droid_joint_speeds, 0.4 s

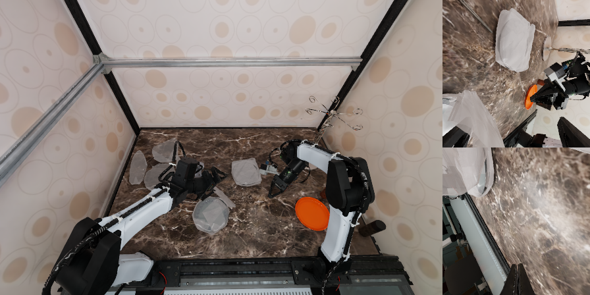R joints 9 118 85 -84 -38 -39, 265 -158 83, -46 57 -68, 42 -54 -73, 0. L joints -26 80 44 -5 30 -65, 295 63 138, 37 -73 -57, 23 -52 82, 96. Camera -58 62 795, 64 -1 -77, -1 -100 1

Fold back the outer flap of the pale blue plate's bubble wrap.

[0.00, 0.00, 0.00, 0.00, 0.00, 0.00, 1.00, -0.29, 0.65, 0.54, 0.18, -0.22, -0.20, 0.03]
